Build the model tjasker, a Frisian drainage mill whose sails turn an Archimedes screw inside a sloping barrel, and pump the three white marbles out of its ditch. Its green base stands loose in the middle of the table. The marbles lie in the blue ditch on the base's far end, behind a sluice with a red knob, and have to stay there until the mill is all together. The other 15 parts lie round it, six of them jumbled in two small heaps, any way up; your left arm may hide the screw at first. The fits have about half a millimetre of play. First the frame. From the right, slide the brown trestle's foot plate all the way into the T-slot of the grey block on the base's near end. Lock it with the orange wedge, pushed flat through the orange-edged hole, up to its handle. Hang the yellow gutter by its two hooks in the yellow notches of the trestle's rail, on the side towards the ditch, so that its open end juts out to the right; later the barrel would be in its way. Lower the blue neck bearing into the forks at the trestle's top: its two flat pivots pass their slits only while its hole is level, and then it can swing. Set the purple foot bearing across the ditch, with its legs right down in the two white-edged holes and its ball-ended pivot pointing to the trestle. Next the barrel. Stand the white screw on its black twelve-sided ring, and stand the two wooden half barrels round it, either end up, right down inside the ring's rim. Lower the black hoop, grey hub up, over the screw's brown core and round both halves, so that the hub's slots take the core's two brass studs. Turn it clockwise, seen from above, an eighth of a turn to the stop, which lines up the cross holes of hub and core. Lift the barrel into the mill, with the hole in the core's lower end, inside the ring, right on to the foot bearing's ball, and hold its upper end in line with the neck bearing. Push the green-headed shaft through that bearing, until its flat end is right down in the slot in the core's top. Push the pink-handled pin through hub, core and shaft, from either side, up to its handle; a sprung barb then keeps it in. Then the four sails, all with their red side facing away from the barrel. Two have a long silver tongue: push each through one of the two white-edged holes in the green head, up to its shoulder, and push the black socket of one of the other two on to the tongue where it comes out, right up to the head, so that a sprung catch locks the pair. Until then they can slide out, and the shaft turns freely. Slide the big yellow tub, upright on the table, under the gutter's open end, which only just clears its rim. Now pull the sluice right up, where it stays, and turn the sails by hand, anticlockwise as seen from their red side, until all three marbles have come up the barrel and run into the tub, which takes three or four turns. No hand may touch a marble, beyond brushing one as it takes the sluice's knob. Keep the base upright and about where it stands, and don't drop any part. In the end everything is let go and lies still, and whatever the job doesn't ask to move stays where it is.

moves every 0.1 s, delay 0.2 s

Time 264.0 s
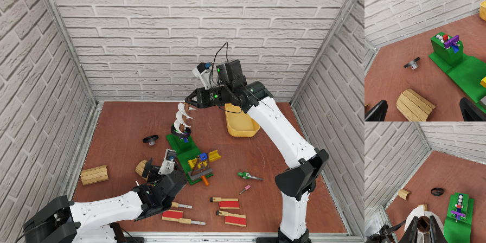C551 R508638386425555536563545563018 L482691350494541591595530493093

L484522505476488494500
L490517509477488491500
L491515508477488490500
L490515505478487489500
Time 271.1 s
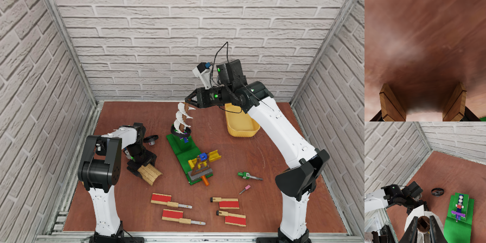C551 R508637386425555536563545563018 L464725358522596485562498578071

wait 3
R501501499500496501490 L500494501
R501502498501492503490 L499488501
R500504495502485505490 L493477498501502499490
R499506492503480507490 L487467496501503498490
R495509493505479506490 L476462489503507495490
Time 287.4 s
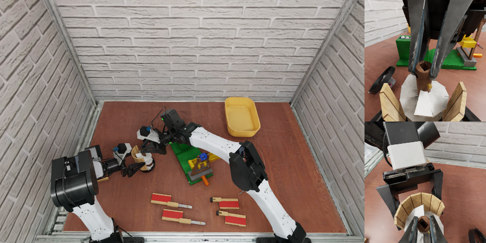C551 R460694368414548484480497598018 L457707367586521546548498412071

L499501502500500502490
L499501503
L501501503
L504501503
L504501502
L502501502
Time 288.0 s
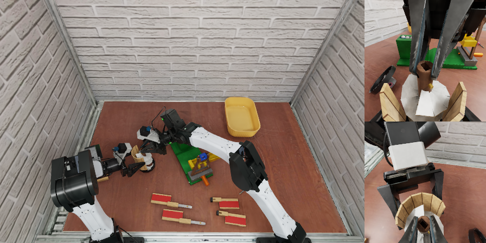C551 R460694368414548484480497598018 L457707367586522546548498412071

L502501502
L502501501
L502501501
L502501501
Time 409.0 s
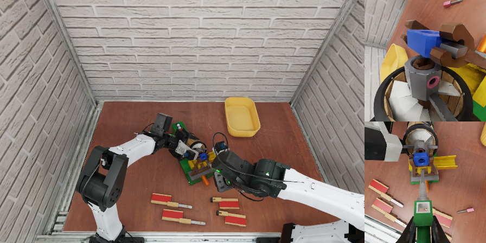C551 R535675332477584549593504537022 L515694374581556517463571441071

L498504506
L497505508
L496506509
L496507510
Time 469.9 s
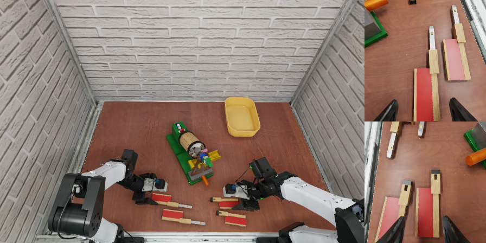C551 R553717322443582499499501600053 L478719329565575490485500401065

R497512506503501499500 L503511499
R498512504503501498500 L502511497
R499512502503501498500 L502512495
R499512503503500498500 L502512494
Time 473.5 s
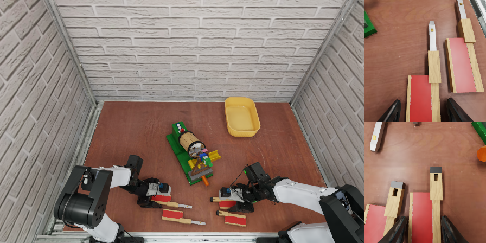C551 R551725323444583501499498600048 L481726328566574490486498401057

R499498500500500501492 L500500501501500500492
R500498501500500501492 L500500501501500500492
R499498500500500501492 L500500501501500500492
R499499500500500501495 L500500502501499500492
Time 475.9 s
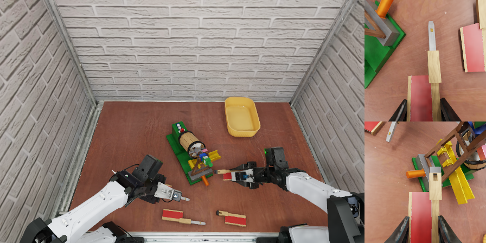C551 R554705346423557529495450586040 L482704332531589532471541414039

R511472530530493502500 L510453516528489489500
R512472529531494501500 L509454513527488486500
R513472527531494500500 L507454511526488484500
R509476521527495500500 L507453510523488482500
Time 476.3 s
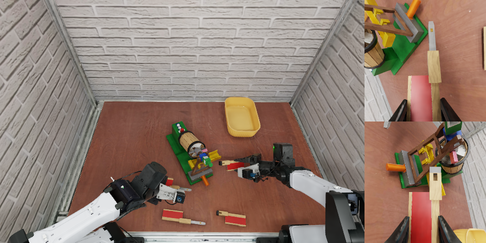C551 R558698354420546539494430571040 L484694333530578555475562426039

R504479517523496499500 L507455509521489481500
R500482513519497499500 L506459508517490481500
R500487510514498499500 L505468507513492483500
R498491507510499499500 L508470507510493484500
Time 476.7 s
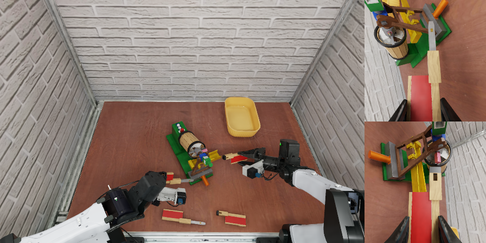C551 R561693359418536545492416554040 L485685334531563571485578439039

R497494505507499499500 L511473506509494484500
R496495503506499499500 L513472505509495484500
R496496503505500499500 L513472505509496483500
R495497502505500499500 L511474505507496484500
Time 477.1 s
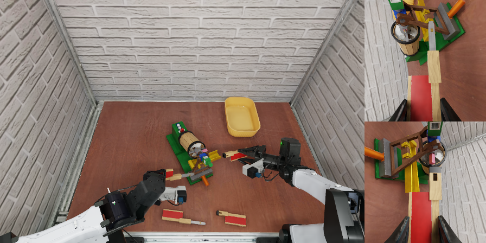C551 R561691360418533546492412547040 L485681334531555578492583445039

R496498502504500499500 L513477505506497485500
R498498502503501499500 L514478505505498486500
R499498503 L514480504504499487500
R499498503 L511481504504499488500
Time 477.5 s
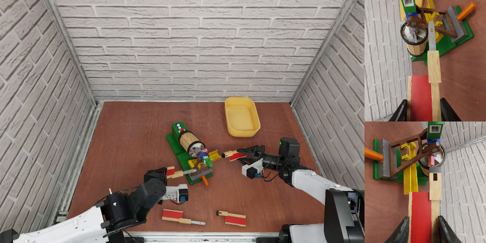C551 R560690360417532546491411545040 L486679335531550581497586449039

R499499503 L510481503503499488500
R500499502 L509481502503499488500
R501500502 L509482502503500488500
R501500502 L510481502503500488500
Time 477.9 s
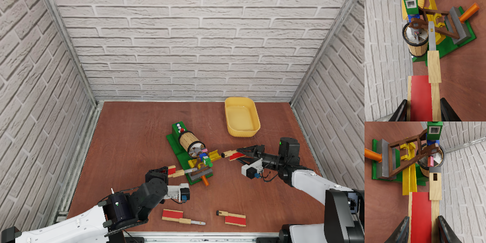C551 R559690360417531546491411544040 L487679335531549582498586449039

L508483502503500490500
L507487501502500492500
L505490500501500495500
L503494500501500497500
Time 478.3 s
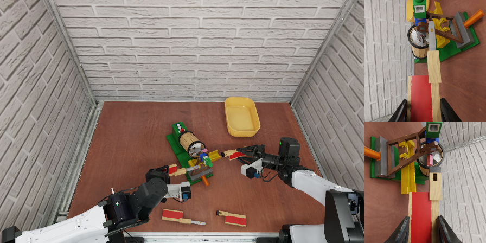C551 R560690361418531547491410543040 L488677336533546583503587451039

L501495500
L500496501
L500497501
L500498500
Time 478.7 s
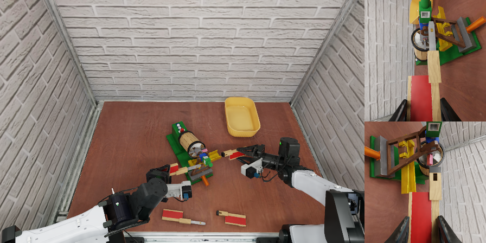C551 R560690361418531548491410543039 L489676335534544583506587451039

hold
hold
hold
hold
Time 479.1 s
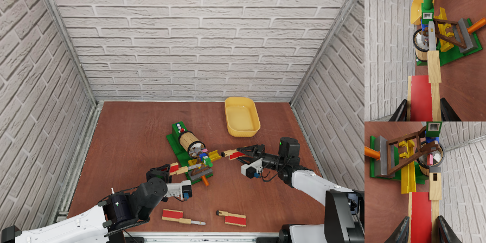C551 R560690361418531548491410543039 L490675336535544583506587452039

L502500502
L505500503500500500500
L505499503
L506499504500499498500
L507500505
L506499505
L504498503
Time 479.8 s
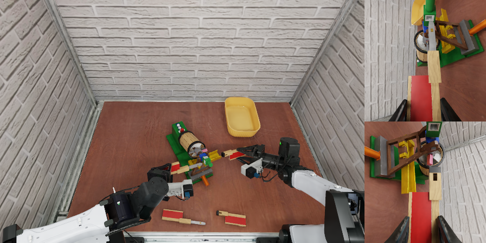C551 R560690361418531548491410543039 L491675336535543583507587452039

L502498502
L501499501
L500498502
hold
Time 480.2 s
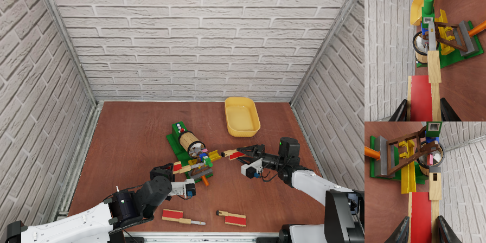C551 R560690361418531548491410543039 L492675337534544583506587451039

hold
hold
hold
hold
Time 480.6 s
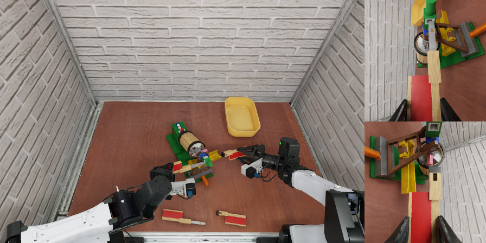C551 R560690361418531548491410543039 L492675337535543583507587452039

hold
hold
L500501501500499499500
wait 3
L499502500
L499502500
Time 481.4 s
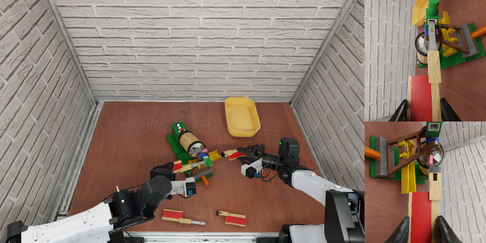C551 R560690361418531548491410543039 L493674337535543583509587452039

L499502500
L499502500
L499502500
L499502500
L499502500
L499502500
L500502500
L500502500
L500502500
L500502499
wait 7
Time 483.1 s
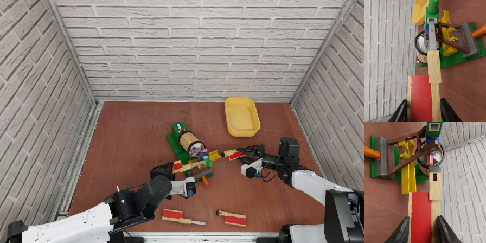C551 R560690361418531548491410543039 L492675338534543584509587452039

hold
L500501499
L501501499
L502501500
L503500500
L502500500
L502499499
L502499499
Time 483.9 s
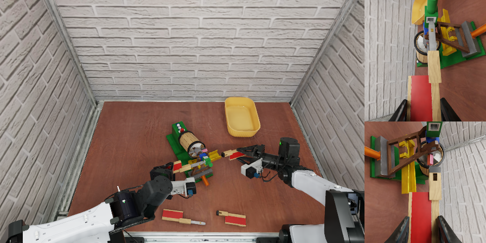C551 R560690361418531548491410543039 L492675338534543584509587452039

L502499499
hold
hold
hold
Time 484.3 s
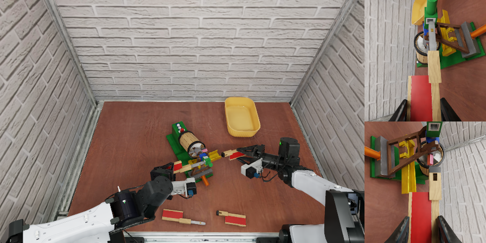C551 R560690361418531548491410543039 L493675337534543584509587452039

L501499502
L501499503
L504499503500501500500
L507498502
L506498502
L507497502501502500500
L508496502
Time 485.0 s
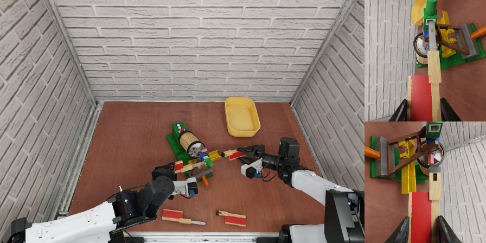C551 R560690361418531548491410543039 L494676338534543584509587452039

L510496503500502499500
L510496503
L510496503
L510496503
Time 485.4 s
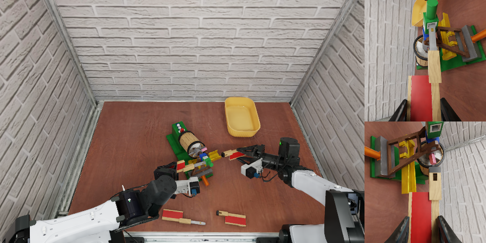C551 R560690361418531548491410543039 L496676339534542584510587452039

L510497503
L512496503
L513494503
L513495502
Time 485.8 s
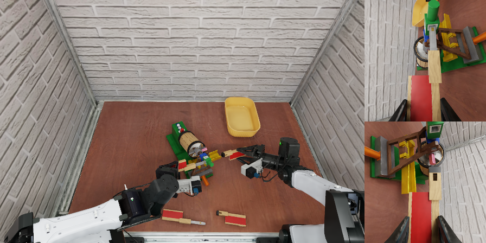C551 R560690361418531548491410543039 L497676340534542584510587452039

L511497501500503500500
L513497501500503500500
L515496502500504499500
L500500500500500500500
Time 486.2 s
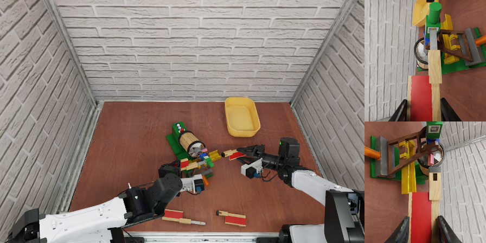C551 R560690361418531548491410543039 L499677341532542585510588453040

L500500500
hold
L502503499
L504502497499499501500
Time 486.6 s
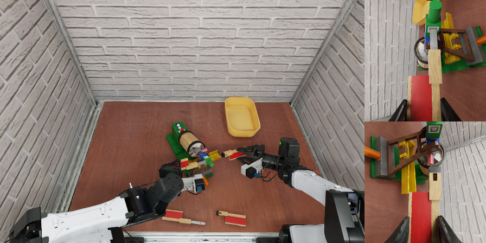C551 R560690361418531548491410543039 L499677341531542585510588454040

L505501496499497502500
L506500495498495503500
L505498495498495504500
L505499496498497504500
L505499498498499502500
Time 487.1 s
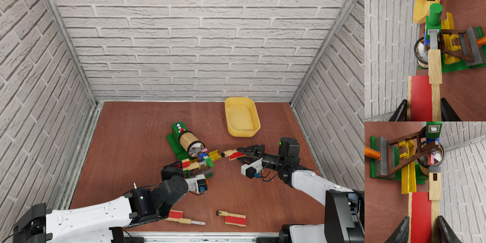C551 R560690361418531547491410543039 L500677340527542587511588454040

L507499500
L509499500
L509499500498502501500
L509499499
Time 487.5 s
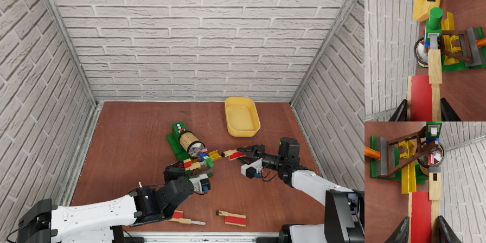C551 R560690361418531547491410543039 L502677340525542587512588454040

L510498499499503499500
L511498499499503499500
L511498500499503500500
L512498500499503500500
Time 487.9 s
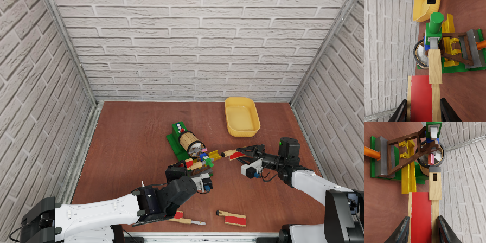C551 R560690361418531547491410543039 L503677341524542587512588454040

L512498501499503500500
L511498502
L511498502
L512497502
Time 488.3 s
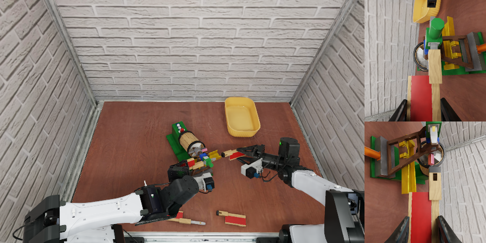C551 R560690361418531547491410543039 L505677341525542587512588454040

L512497503
L512497503
L512497501499503500500
L513496498498504499500
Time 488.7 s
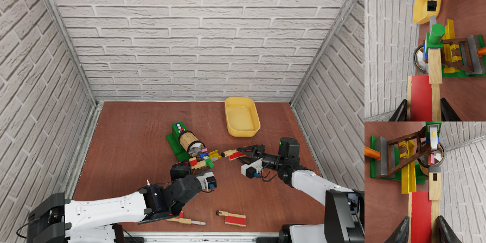C551 R560690361418531547491410543039 L507677342525542587513588454040

L513495498498505498500
L515494498498505497500
L517493497498506496500
L519492497498507495500
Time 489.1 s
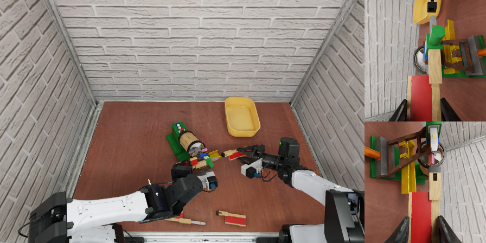C551 R560690361418531547491410543039 L507677342524542587512588454040

L521492496498507494500
L523491496498508493500
L524490496498508492500
L526489495498509491500
L526489495498509491500
L526489495498509491500
L526489495498509491500
L526489495498509491500
L526489495498509491500
L526489495498509491500
L526489495498509491500
L526489495498509491500
R498499498501499500500 L521491497498507492500
R496498497 L517493498498506494500
R495498496 L516494498498506494500
R495497496502499500500 L514496498498505495500
R496495497503500500500 L511498498498504496500
R496493498504500500500 L509499499499503497500
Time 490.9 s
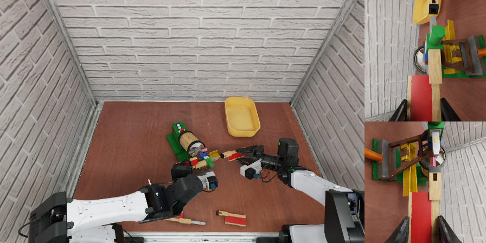C551 R558690360417532546490411544039 L507677342524542587512588454040

R498492500505501500500 L509500498499503497500
R497491500505501499500 L509499498499503497500
R496491499505502499500 L509499499499503497500
R497491500505502499500 L509499498499503497500
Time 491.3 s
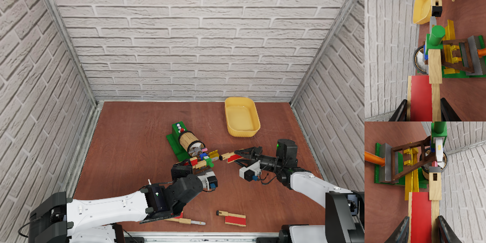C551 R557691358416531545489410543039 L507677342524542587512588454040

R500493502504503499500 L509499499499503497500
R502495504503503500500 L509500499499503497500
R502495505502503500500 L509500499499503497500
R502495505502503500500 L509499499499503497500
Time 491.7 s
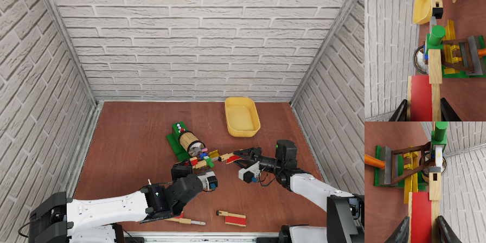C551 R556690357416531544488409541039 L507677342524542587512588454040

R502495505502503500500 L509499499499503497500
R502495504502503499500 L509499499499503497500
R501496503 L509499499499503497500
R501497502 L509499499499503497500
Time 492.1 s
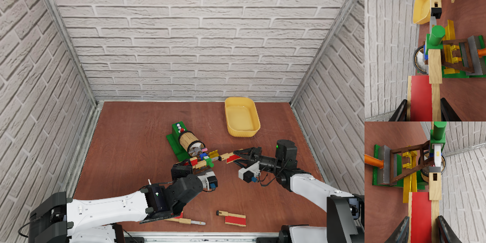C551 R556689357416530545489409540039 L507677342524542587512588454040

L509499499499503497500
L509499499499503497500
L509499499499503497500
L509499498499503497500
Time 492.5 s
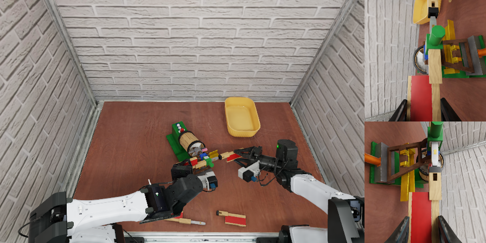C551 R556688358417530547489409539039 L507677342524542587512588454040

R498500500500499501500 L509500499499503497500
R497500499 L509499499499503497500
R495499499 L509499499499503497500
R494500497 L509500498499503497500
R493501497 L509500499499503497500
R494501497 L508499499499503497500
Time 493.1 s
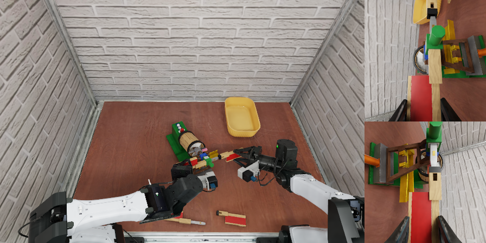C551 R555688358417530547489409539039 L507677342524542587512588454040

R494500496 L509499499499503497500
R494500496 L509499499499503497500
R493499495500499501500 L509499498499503497500
R493499495 L509499499499503497500
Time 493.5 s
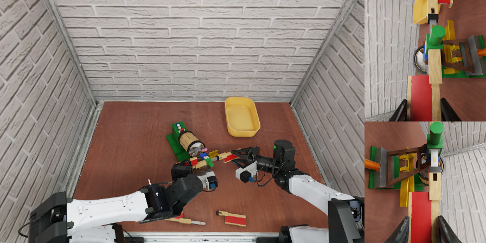C551 R553688357417530546489409539039 L507677342524542587512588454040

R493498494500497501500 L509499499499503497500
R494499494 L509499499499503497500
R493498493501497501500 L509499498499503497500
R492498492501497502500 L509499499499503497500
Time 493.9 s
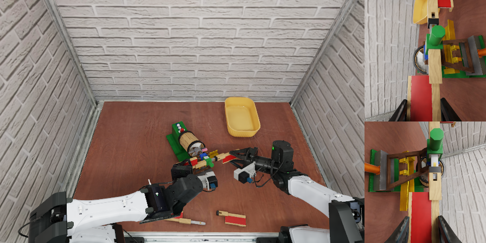C551 R551688356416530546489409540039 L507677342524542587512588454040

R492498492501496502500 L509500499499503497500
R490497491501496502500 L509500498499503497500
R489497491501496501500 L509499498499503497500
R489497490501496501500 L508499499499503497500
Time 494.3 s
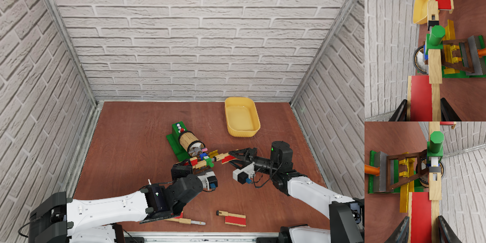C551 R550688356416530546489409540039 L507677342524542587512588454040

R489497491501496502500 L509499499498503497500
R489497491500496502500 L509499499498503497500
R489497490500496502500 L508499499499503497500
R490497490501495502500 L508499499499503497500
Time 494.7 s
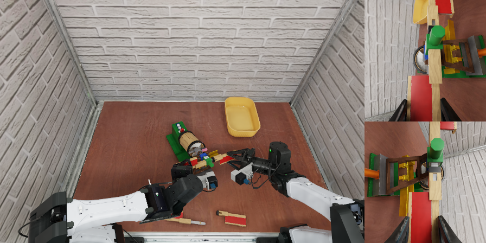C551 R548688355416530546489409539039 L507677342524542587512588454040

R491497490501495502500 L508499499499503497500
R491496488501493502500 L509500498499503497500
R489496487501492503500 L509499499499503497500
R488495485501491503500 L508499499499503497500
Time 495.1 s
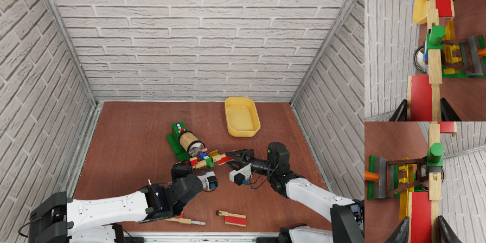C551 R547688354416530546489409540039 L507677342524542587512588454040

R487495484501490503500 L508499499499503497500
R488494484501490503500 L508499499499503497500
R488495484501490503500 L509499499499503497500
R488495484501490503500 L509499499499503497500
R488495484501490503500 L508499499499503497500
R488495484501490503500 L508499499499503497500
R488495484501490503500 L508499498499503497500
R488495484501490503500 L509499499499503497500
R488495484501490503500 L508499499499503497500
R496498493500496502500 L504501498499502500500
R503502502500501500500 L500503497500501502500
R503501502 L500504497
R502501502 L500503497
R501501500500500500517 L502503497499502501514
R499501499500499501517 L504503497499502500514
R505499497500500501512 L503504501501501503509
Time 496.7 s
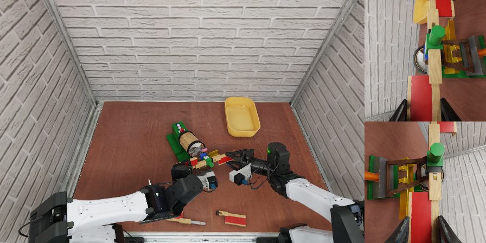C551 R547688354417530546489409540042 L507677342525542587513588454042

R512498496 L499505507503498505500
R523498491498501500500 L496504510503499508500
R531501488496501499500 L492501511501500510500
R531515485487502497500 L492495512499502513500
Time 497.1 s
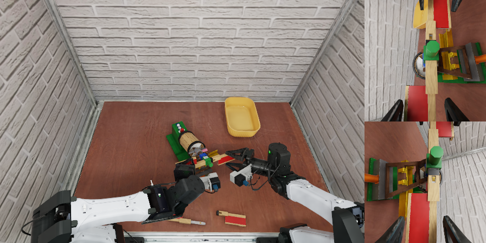C551 R548686353416528546490408538054 L511678342528541587513588454053

R527529483479501496500 L495491512497504516500
R522537482473501496500 L500485512495507520508
R520535484471502497500 L502485512493509524508
R517532482471502498500 L503490512491511527508
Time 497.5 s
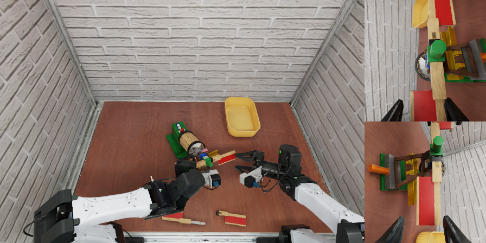C551 R557688350418534546490412547054 L511676346527543586506588454054

R516530480471502499500 L507492511490512527500
R515526477470502500510 L511496509489514526506
R514522475470502501510 L513500507487515526500
R513517473470502503506 L514507505486516527506
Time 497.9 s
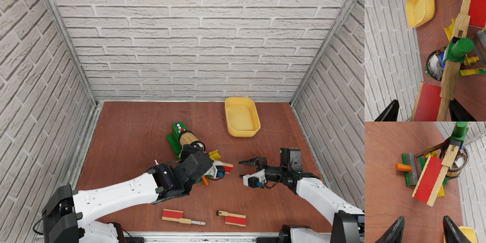C551 R562697346421548538489428569056 L513667351522552583485586450065

R512514470470502504500 L514511502485516528500
R510509468470503505500 L511515500485515529506
R508505467470503506500 L512516499484515529500
R507500466470503508500 L512518499484515528506
